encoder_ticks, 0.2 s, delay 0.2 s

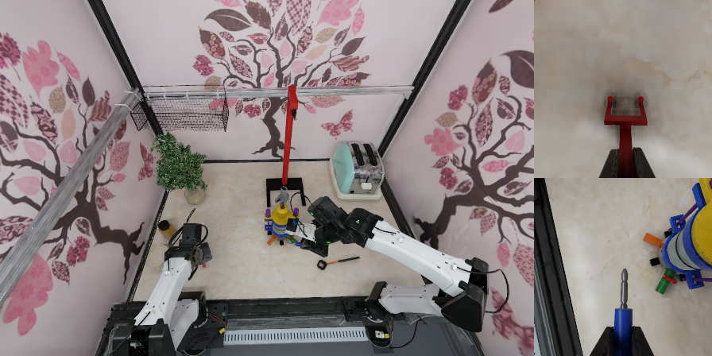R joints 49 73 65 -57 -12 -23, 168 -64 193, 13 46 -88, 96 -28 0, 13. L joints 0 54 26 -42 -6 -18, 194 325 54, 35 12 -93, 34 -94 0, 10. Camera -127 63 894, 65 -1 -76, -3 -100 -1
2602,2875,2785,1402,1908,1786,13,2048,2659,2349,1566,1976,1842,10

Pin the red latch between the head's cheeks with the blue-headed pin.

2596,2924,2987,1354,2021,2023,0,2048,2659,2349,1566,1976,1842,0
